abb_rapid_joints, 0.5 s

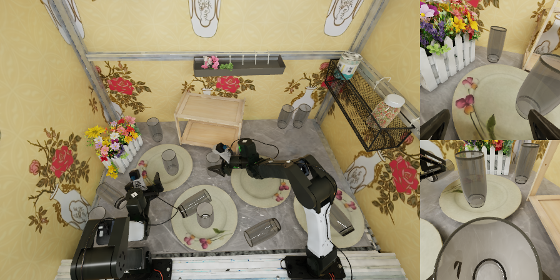R joints 30 120 68 24 -42 -20, 403 50 91, 24 90 -36, 97 -26 -1, 64. L joints 3 78 4 61 -2 -10, 327 331 104, 97 10 -22, 13 -98 14, 91. Camera -125 61 887, 64 0 -77, -2 -100 -1
T_ROB_R: MoveAbsJ [30.1,119.9,68.1,23.5,-42.0,-19.7], vmax, fine, tool0;
T_ROB_R: g_MoveTo 64.4;
T_ROB_L: MoveAbsJ [3.0,77.8,4.4,60.8,-2.1,-9.6], vmax, fine, tool0;
T_ROB_L: g_MoveTo 90.6;

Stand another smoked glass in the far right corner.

T_ROB_R: MoveAbsJ [30.1,116.2,70.3,17.2,-42.2,-19.9], vmax, fine, tool0;
T_ROB_R: g_MoveTo 23.4;
